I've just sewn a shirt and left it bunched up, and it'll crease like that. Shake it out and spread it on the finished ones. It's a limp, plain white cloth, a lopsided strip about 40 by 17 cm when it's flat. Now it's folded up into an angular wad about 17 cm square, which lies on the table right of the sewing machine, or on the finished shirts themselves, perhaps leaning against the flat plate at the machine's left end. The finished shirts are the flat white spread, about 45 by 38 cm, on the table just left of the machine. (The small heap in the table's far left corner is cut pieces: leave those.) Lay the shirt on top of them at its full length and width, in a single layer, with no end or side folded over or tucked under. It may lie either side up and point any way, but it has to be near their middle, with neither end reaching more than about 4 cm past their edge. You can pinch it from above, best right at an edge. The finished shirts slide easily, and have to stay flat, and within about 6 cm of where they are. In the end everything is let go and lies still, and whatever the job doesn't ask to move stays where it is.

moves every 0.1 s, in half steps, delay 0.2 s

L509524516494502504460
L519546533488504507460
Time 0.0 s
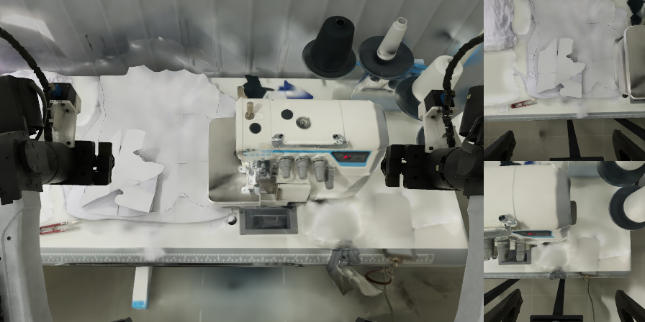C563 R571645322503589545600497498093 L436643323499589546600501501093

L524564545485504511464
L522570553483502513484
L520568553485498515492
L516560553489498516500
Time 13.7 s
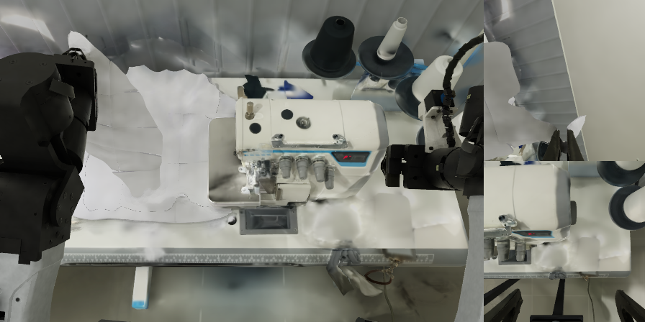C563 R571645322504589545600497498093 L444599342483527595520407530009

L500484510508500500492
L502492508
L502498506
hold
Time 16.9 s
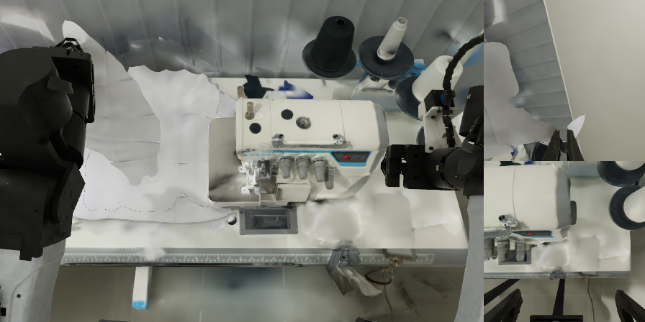C563 R571645322504589545600497498093 L444597344482522596520405525008

hold
hold
hold
hold
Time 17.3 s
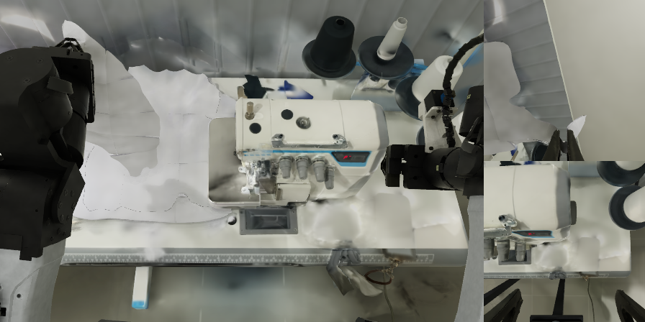C563 R571645322504589545600497498093 L444597344482522596520405525008

hold
hold
hold
hold
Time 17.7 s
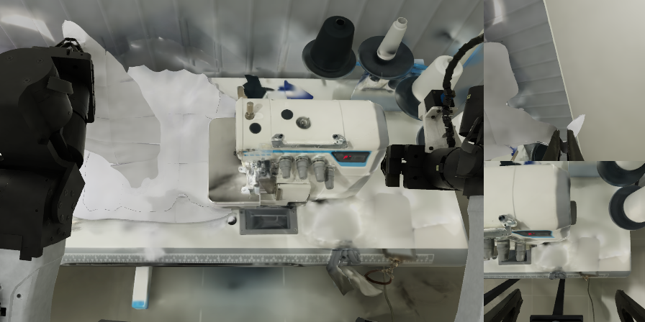C563 R571645322504589545600497498093 L444597344482522596520405525008

hold
hold
hold
hold
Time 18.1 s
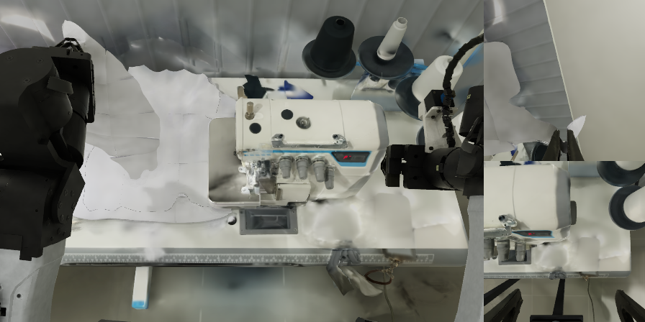C563 R571645322504589545600497498093 L444597344482522596520405525008

hold
hold
hold
hold
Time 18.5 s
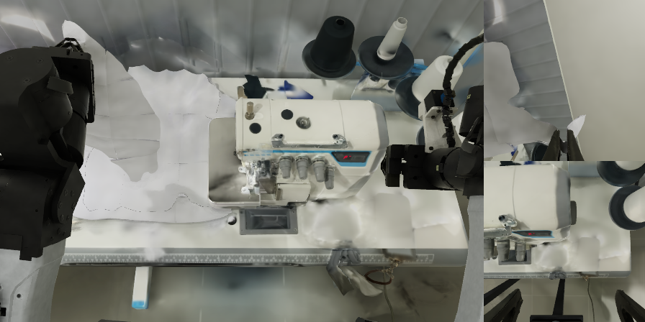C563 R571645322504589545600497498093 L444597344482522596520405525008

hold
hold
hold
hold
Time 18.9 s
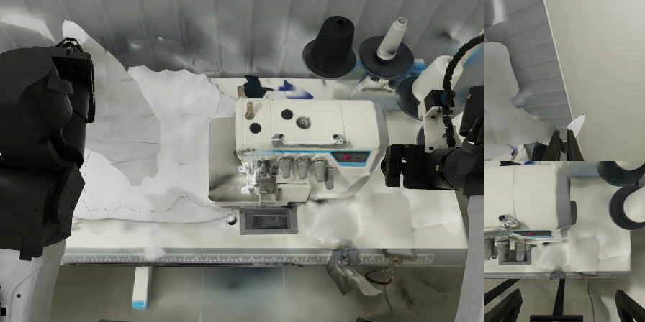C563 R571645322504589545600497498093 L444596343482522596520405525008

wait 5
L503502470502500500492
L507504440
L505504426504498500492
L506506414
L500512414504494500492
L497524432498494500492
L495534434496492500492
